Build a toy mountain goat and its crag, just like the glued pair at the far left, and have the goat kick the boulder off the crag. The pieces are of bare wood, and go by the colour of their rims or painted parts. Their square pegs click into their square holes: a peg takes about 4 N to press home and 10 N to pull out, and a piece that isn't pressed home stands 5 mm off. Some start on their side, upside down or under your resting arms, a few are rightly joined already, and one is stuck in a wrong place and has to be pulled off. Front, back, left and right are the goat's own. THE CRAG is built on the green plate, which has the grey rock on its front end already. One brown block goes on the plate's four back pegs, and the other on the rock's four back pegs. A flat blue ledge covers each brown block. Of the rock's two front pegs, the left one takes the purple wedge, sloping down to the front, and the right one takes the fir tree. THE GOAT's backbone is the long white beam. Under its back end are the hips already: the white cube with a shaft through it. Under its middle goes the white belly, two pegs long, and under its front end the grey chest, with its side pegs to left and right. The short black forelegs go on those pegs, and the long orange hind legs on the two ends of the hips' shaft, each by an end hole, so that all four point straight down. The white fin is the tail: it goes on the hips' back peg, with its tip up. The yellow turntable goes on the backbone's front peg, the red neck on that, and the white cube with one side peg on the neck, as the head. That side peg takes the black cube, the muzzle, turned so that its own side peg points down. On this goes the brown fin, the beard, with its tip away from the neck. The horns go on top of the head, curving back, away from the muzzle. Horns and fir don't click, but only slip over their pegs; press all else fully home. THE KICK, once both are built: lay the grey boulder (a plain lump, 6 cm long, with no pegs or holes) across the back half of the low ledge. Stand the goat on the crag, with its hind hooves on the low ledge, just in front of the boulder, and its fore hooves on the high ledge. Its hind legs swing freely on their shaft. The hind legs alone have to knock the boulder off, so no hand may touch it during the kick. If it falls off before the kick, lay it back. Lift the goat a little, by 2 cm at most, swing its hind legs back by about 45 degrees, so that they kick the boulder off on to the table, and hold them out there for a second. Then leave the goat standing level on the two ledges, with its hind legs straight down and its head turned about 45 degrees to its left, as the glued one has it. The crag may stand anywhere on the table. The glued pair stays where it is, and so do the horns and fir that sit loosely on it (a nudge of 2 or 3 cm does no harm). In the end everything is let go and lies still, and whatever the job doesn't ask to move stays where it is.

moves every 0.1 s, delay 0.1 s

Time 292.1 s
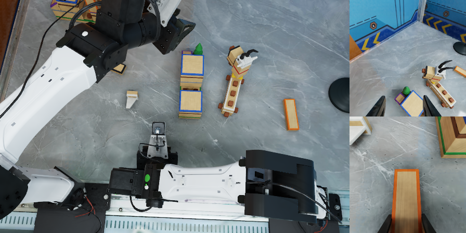C572 R490695296502571570600501496032 L507630351566548558566500425047

R503502499504499499490
R503502499504499499490
R503502499504499498490
R504502499504499498490
R503501500503499498490
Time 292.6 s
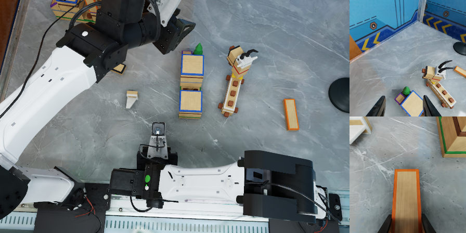C572 R490695295502570571600501496032 L507630351566548558566501425047

R503501500
hold
hold
hold
hold
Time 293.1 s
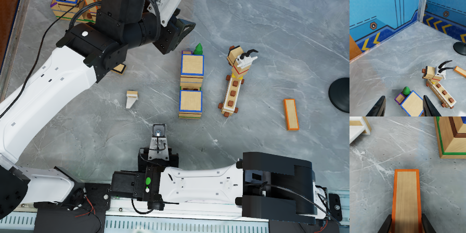C572 R490695296502569572600500497032 L507630351566548558566501425047

R500501500500500500518
R500501500500500500518
R500501500500500500516
hold
hold
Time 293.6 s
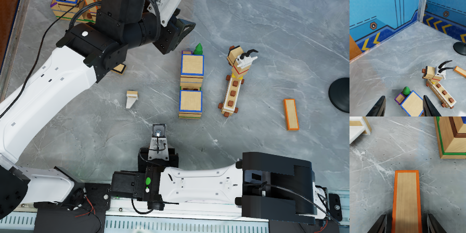C572 R490696295502569573600500497048 L507630351566548558566501425047

hold
R500496494
R501491489499500500500
R501486485
R501481484
R499472482
R498465479
R501448487499502503500
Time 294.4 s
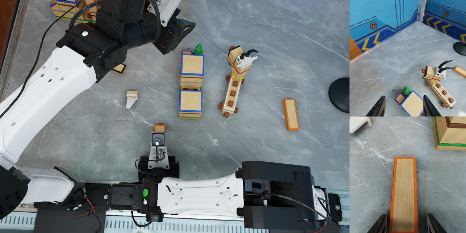C572 R490693288503569572600497498048 L507630351566548558566501425047

R506433497500503503500
R514436516501505504500
R521449530503506504500
R527465540504507502500
R532478542505506499500
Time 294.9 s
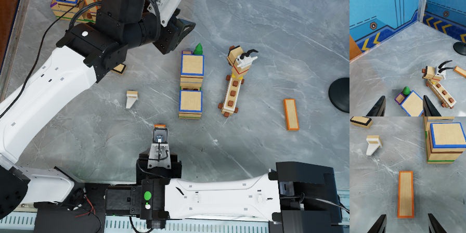C572 R494677292504568574600501494048 L507630351566548558566501425047

R531482539505505500500
R529482538506504502500
R517481527505502504500
R517481527505502504500
R520482527506503504500
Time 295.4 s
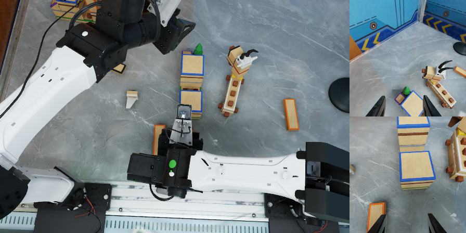C572 R506675304510564576599498488048 L507630351566548558566501425047

R529483533506505503500
R521483526505504504500
R521482524506503504500
R524483523507503504500
R533484528507505503500
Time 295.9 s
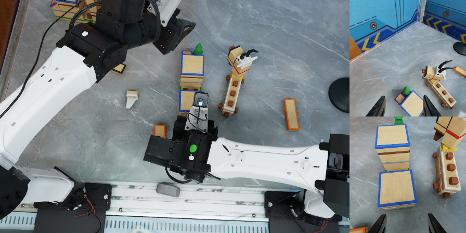C572 R517674312515559579598498483048 L507630351566548558566501425047

R524484523506504503500
R523485521506504503500
R526487519507504503500
R536488522507506502500
R526486518507505503500
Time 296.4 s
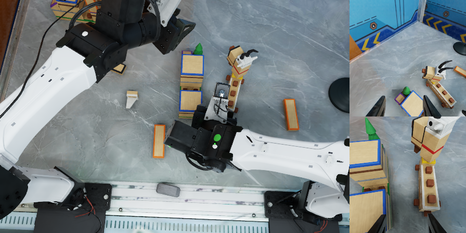C572 R531674319523555580597496475048 L507630351566548558566501425047

R518493515506503503500
R513501512506502503500
R516506511505503503500
R513503512505503504500
R506497511505502505500
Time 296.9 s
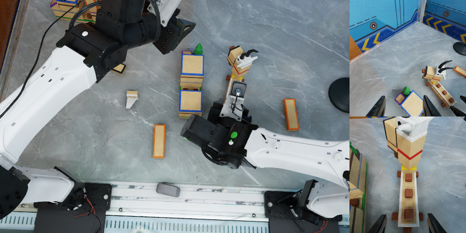C572 R540678322528552581596494471048 L507630351566548558566501425047

R501497511505502505500
R499498510504501505500
R499500510503501504500
R501503509502501503500
R501503509502501503500
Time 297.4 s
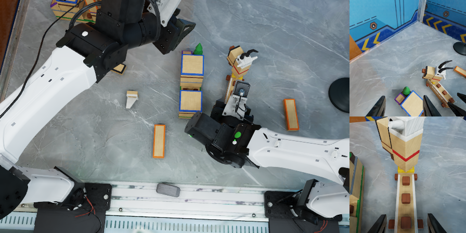C572 R541680324527550582595497470048 L507630351566548558566501425047

R500504509501501503500
R500502508501500503500
R499500507
R499498505
R498497505501500503500
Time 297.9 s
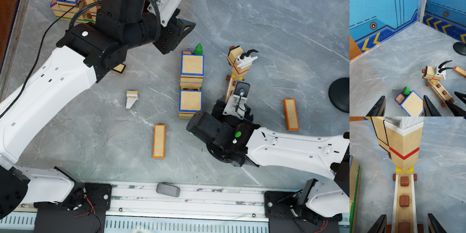C572 R541682325527549583595497470048 L507630351566548558566501425047

R498497504501500503500
R499497504
R499498503
R499498502
R498498500
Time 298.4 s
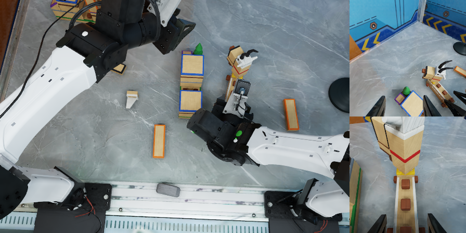C572 R541682326527548583595499470048 L507630351566548558566501425047

R498499500
hold
hold
hold
hold
hold
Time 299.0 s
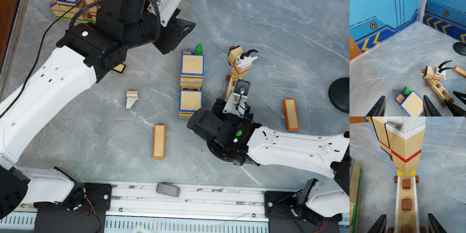C572 R541682326526549583595499470048 L507630351566548558566501425047

hold
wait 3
R501501502
R502502504
R502503506
R503505507
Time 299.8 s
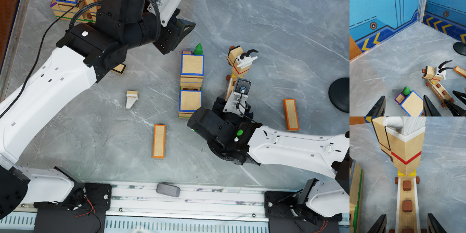C572 R541681327526549583595501470048 L507630351566548558566501425047

R502506507
R502507507
R502508506
R502510506
R502512507
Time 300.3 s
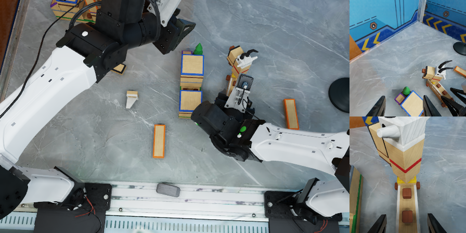C572 R542681330526548584595502470048 L507630351566548558566501425047

R502513508
R502514508
R502513508
R501512505
R501511505
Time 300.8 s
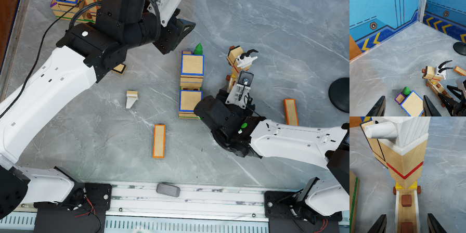C572 R543683334526548584595502469048 L507630351566548558566501425047

R502512505
R502511504
R502512505
R501512505
R501512504
